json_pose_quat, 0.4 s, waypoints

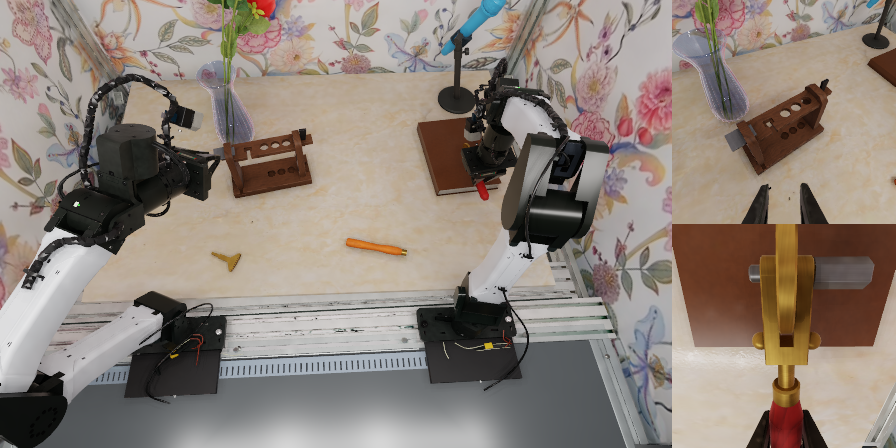R 310 -374 94, 5 -6 -100, 12 -99 7, 18. L 256 188 271, 78 -36 -51, -41 -91 1, 22. Camera -191 -34 829, 47 -1 -88, -4 -100 -1
{"right": {"position": [0.310, -0.374, 0.094], "rotation": [0.033, 0.997, 0.061, 0.022], "gripper": 0.018}, "left": {"position": [0.256, 0.188, 0.271], "rotation": [0.109, 0.851, -0.181, 0.481], "gripper": 0.022}}

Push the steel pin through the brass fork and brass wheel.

{"right": {"position": [0.298, -0.380, 0.091], "rotation": [0.029, 0.998, 0.053, -0.020], "gripper": 0.000}, "left": {"position": [0.256, 0.187, 0.271], "rotation": [0.106, 0.853, -0.180, 0.478]}}
